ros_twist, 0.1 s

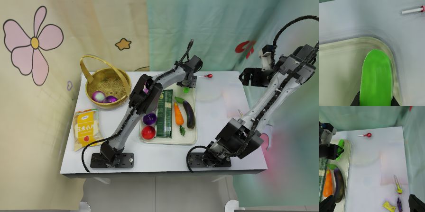R 251 -358 332, 61 7 -79, 0 -100 -9, 93. L 420 -158 51, 34 -23 -91, -25 -96 15, 30. Camera -199 30 902, 49 -2 -87, -1 -100 2

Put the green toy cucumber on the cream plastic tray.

right_twist: {linear: {x: 0.000, y: 0.000, z: 0.000}, angular: {x: 0.00, y: 0.00, z: 0.00}}
right_gripper: {position: 0.093}
left_twist: {linear: {x: -0.004, y: -0.004, z: -0.045}, angular: {x: 0.00, y: 0.00, z: 0.00}}
left_gripper: {position: 0.024}
